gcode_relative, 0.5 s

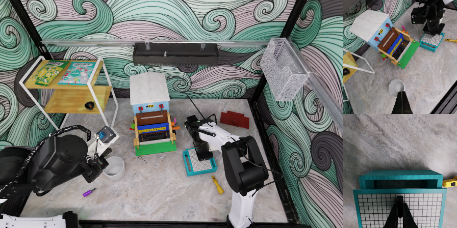R 317 -218 57, 5 -24 -97, -98 -19 0, 7. L 158 122 382, 68 -39 -62, -68 -67 -31, 0. Camera -124 -68 885, 65 1 -76, 1 -100 0

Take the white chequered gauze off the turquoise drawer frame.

T1 G91 G1 X-0.4 Y-0.3 Z35.8 A0.0 B0.0 C0.0 S0.0
